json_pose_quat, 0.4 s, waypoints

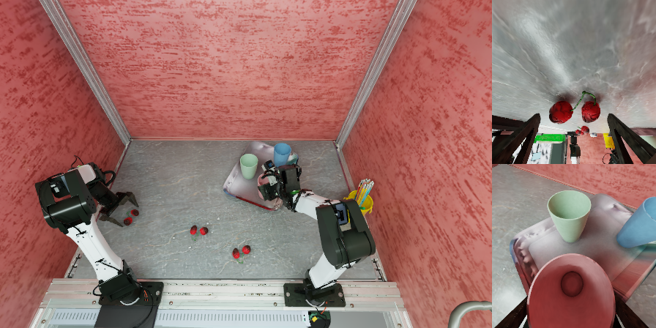R 399 -164 94, 66 38 -65, 51 -86 2, 79. L 279 409 32, -16 -40 -90, 92 -40 1, 94. Camera -147 -69 895, 63 0 -77, 1 -100 1
{"right": {"position": [0.399, -0.164, 0.094], "rotation": [0.103, -0.874, -0.245, -0.407], "gripper": 0.079}, "left": {"position": [0.279, 0.409, 0.032], "rotation": [0.124, 0.816, 0.534, -0.182], "gripper": 0.094}}

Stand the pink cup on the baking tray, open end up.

{"right": {"position": [0.398, -0.165, 0.090], "rotation": [0.104, -0.872, -0.245, -0.412], "gripper": 0.068}, "left": {"position": [0.278, 0.405, 0.023], "rotation": [0.122, 0.815, 0.537, -0.181]}}
